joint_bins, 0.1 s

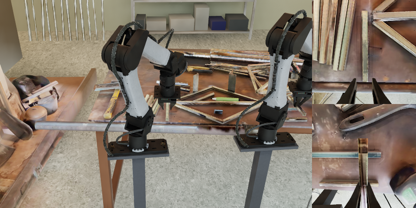R joints -53 84 50 -50 -7 -49, 167 -421 59, 16 0 -99, -7 -100 -1, 12. L joints -39 71 36 -39 -10 -29, 203 104 54, 33 -4 -94, -14 -99 0, 28. Camera -933 259 710, 87 -8 -49, -10 -100 0

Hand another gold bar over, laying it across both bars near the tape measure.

128 130 126 135 128 129 0 127 132 124 139 127 126 74
